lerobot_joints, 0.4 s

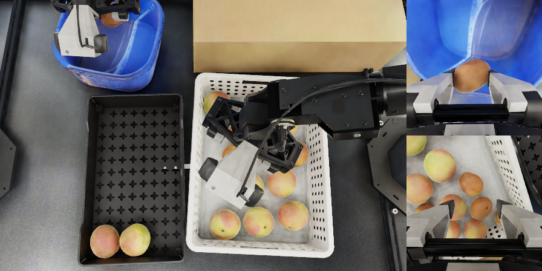R joints -3 5 20 -1 60 -62, 16 -79 117, 1 11 -99, 51 86 10, 60. L joints 40 7 19 12 49 128, 293 159 113, 28 -12 -95, 9 99 -9, 41. Camera -127 -1 691, 28 -3 -96, -1 -100 2
{"right_j1.pos": -2.7, "right_j2.pos": 4.7, "right_j3.pos": 19.6, "right_j4.pos": -0.5, "right_j5.pos": 59.6, "right_j6.pos": -61.9, "right_grip.pos": 99, "left_j1.pos": 40.4, "left_j2.pos": 7.1, "left_j3.pos": 19.4, "left_j4.pos": 12.3, "left_j5.pos": 48.8, "left_j6.pos": 127.9, "left_grip.pos": 68}

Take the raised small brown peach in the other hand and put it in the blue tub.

{"right_j1.pos": -2.9, "right_j2.pos": 8.7, "right_j3.pos": 16.3, "right_j4.pos": -0.5, "right_j5.pos": 64.4, "right_j6.pos": -69.0, "right_grip.pos": 100, "left_j1.pos": 41.7, "left_j2.pos": 14.9, "left_j3.pos": 18.3, "left_j4.pos": 13.7, "left_j5.pos": 45.1, "left_j6.pos": 129.0, "left_grip.pos": 56}
